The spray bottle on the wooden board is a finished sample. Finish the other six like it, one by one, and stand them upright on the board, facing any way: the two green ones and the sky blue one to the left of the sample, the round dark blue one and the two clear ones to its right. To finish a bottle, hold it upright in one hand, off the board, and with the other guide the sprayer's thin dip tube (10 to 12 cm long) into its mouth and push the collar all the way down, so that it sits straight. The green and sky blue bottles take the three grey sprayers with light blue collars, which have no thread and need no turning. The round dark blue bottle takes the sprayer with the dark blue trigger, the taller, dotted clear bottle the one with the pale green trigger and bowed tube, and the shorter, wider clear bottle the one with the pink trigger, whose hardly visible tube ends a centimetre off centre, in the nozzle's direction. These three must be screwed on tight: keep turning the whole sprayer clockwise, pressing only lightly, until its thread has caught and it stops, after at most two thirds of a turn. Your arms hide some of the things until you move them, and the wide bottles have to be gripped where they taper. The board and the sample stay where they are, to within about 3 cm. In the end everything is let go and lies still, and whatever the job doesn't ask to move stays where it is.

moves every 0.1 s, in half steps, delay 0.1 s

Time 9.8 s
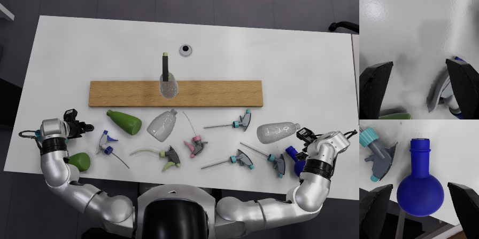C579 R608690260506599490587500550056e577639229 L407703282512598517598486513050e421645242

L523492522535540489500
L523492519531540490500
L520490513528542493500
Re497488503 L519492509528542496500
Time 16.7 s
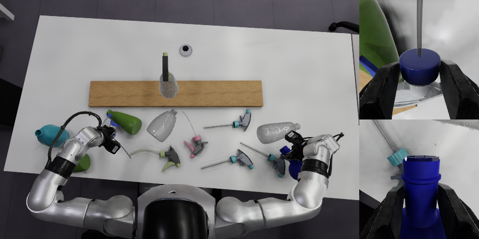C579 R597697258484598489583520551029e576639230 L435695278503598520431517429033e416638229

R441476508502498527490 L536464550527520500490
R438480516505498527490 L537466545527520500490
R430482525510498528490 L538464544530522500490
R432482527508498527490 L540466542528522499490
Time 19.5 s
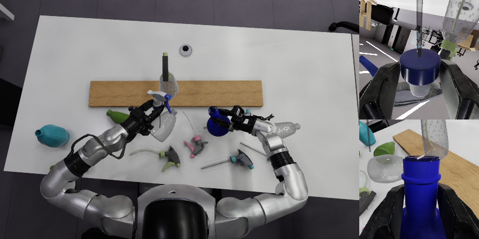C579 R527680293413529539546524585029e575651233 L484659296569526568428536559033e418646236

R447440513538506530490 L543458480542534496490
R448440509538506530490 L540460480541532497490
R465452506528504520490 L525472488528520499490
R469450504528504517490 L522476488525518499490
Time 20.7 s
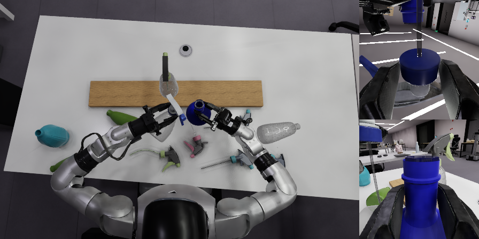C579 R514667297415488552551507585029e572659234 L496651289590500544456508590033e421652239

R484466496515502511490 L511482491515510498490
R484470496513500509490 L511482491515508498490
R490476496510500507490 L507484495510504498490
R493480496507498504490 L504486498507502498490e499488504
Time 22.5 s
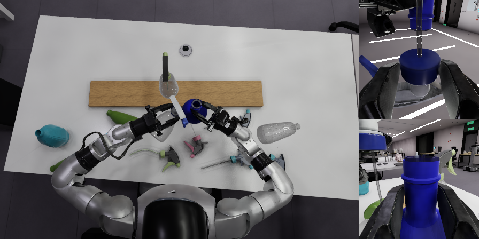C579 R511662296417480552552503585029e571661234 L498648287592495539461501592033e421651241

L513440504
L514440505
L514436505
L513440507
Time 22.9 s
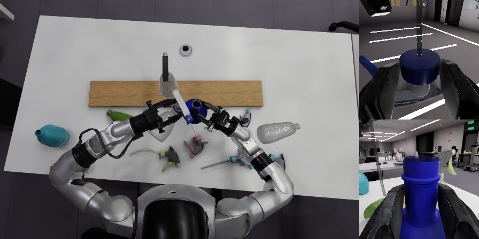C579 R511662296417480552552503585029e571661234 L501637287592495538462499593033e422646244

L514440508
R500498500499500499490 L517434508497498497490
L516440506
L525458517
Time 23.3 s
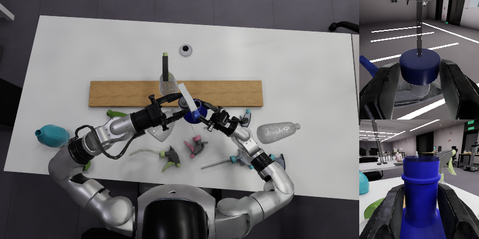C579 R511662296417480552552503585029e571661234 L504625287593495537463498593033e425640249

L536468526
L545480531
L542496534494496500490
L528512529
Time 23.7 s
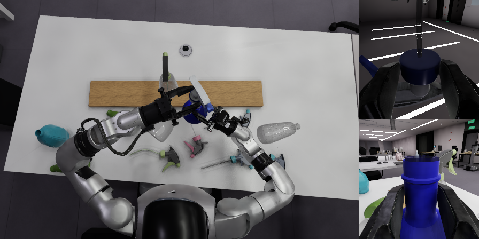C579 R511662296416481552552503585029e572660234 L512619290593494536463500593033e431637254

L516520523
L505528515
L502532510
R500498500500506500490 L496546507
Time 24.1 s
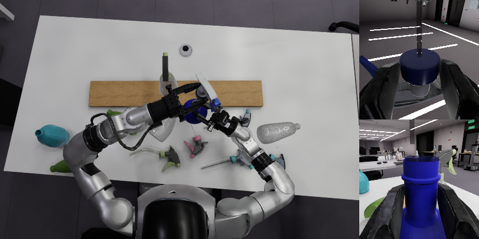C579 R511662296416481552552503585029e572660234 L514622293592495538462502592033e434639257

R500494500500514500490 L497556506503496500490
R497496497500520500490 L496566504504494501490
R496498496501520499490 L496562504506494500490
R496500496501514499490 L499542501506496500490
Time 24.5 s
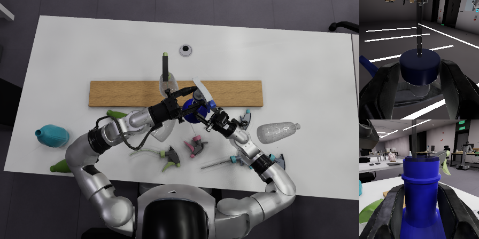C579 R511661296422481559559504580029e572660233 L513633294591496541459502591033e432645255

R497500497500510500490 L499534501
R497504497500510500490 L500532500504498501490
R497506497499510499490 L499534499
R496506496499508499490 L501526496503498500490
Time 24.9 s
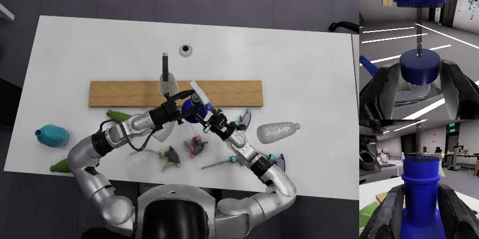C579 R511660296426480565566503576029e572660232 L512640294590495543457501590033e431649254

R496506496 L503518497
R498506496499504499490 L501516499e497494500
R498508496 L501516499e497490500
R497508494 L500518500
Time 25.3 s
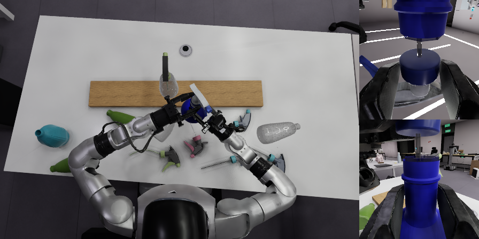C579 R511660296429480567568503573029e572660232 L512644294590495544456501590033e431651253

R497506497497502500490 L501518501500498500490
R499502499499504501490 L499516501
L500512500
L501504499
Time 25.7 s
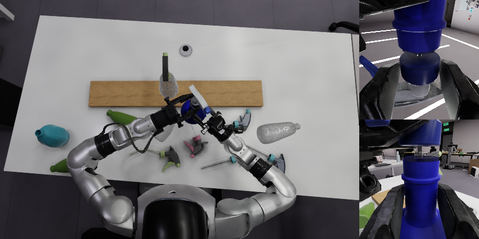C579 R511661296430481568569503572029e573661232 L512647294589495545455501589033e431650253

hold
hold
hold
hold
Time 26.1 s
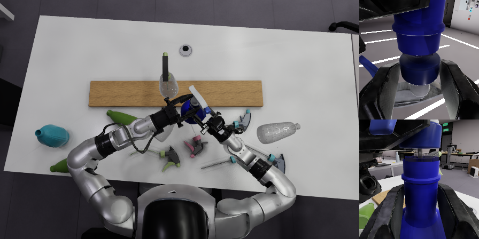C579 R510661295430481569569503572029e572661232 L512647294589495545455501589033e431651253

hold
hold
hold
R500500503500516500490 L500502503500488500490
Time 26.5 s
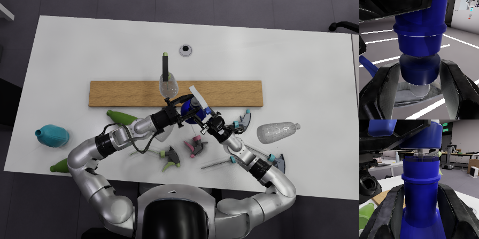C579 R510661295430481569570503572029e572661232 L512647294589495545455500589033e431651253

R500500506500532500490 L497504506499476499490
R497502503499540499490 L497506506499470499490
R499502501500542497490 L495510506499468501490
R500502500500530497490 L497516503500478503490
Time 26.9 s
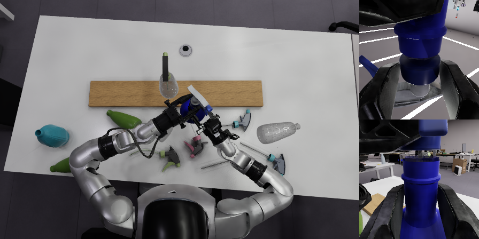C579 R510660296444480580581505558029e571663232 L512647295582494556444501583033e431652253

R501504499500516497490 L497520500500488503490e503494503
R501504499498506496490 L499530499499496501506e500496500
L497536497
R494504489499486499490 L494530489500512500500
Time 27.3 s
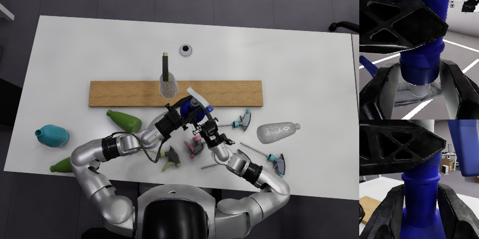C579 R510661296452481586587504549029e570665232 L512650295578495562438501578033e432652253

R491498478501470501490 L492526476500528503500
R487494467503458503490 L492520465500538503500
R484490464504454504490 L489518462499540504500
R484488461503454506490 L489516459497540503500e478474485
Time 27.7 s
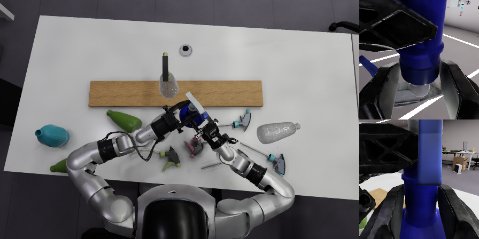C579 R509663292438483576577502564029e572662230 L510652291587492549451500587033e429652251

R484488458503454506490 L487514458497540503500e483472489
R486490457502454504490 L488516457494538503500
R487492455502454504490 L488518457494538503500
R487490455502454504490 L488514457494538503500
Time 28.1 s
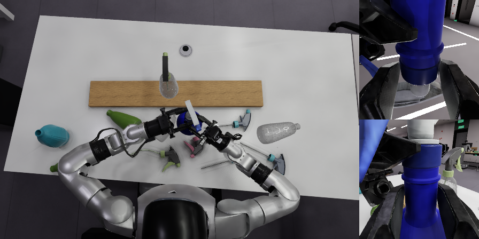C579 R506663285419483556557502582029e574659229 L508652283596492527473499596033e426648248

R487488455502454504490 L487512458494538503500
R487488455502454504490 L486512457494538503500
R487488452502454504490 L487512455494538503500
R488488454502454504490 L487510455496538504500
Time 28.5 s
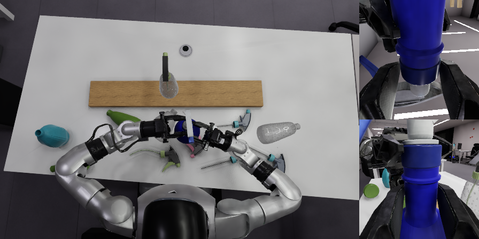C579 R504662278407482533533503594029e574658230 L506652276600491504496498600033e425647248

R488488454500454503490 L486510457495538506500e503486506
R488490454500454503490 L486508457495538506500
R490490452499454501490 L484506458494536503500
R490492455497456503490 L487504461493534502500
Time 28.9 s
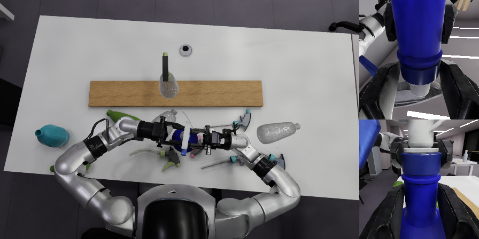C579 R502661270402482506506501600029e573657232 L503653268598493479521498598033e425646248

R493492461497462503490 L489502465496532502500
R496494472497470503490 L491502475496524502500
R496494480499480501490 L492500485496516502490
R498494487499486501490 L495496490496510502490
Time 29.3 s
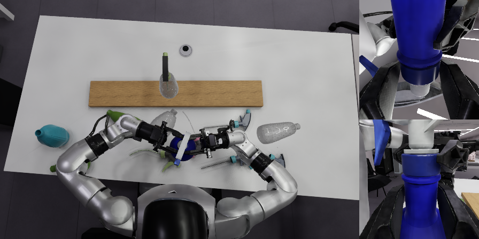C579 R500661263403482485484502599029e572658235 L502652261592493461539498592033e426646250

R500494494499492501490 L499490499496504502490
R501494501499498501490 L499486504e500480503
R502496504 L499482510496496502490e499478501
R502498507497504500490 L498480511496492499490
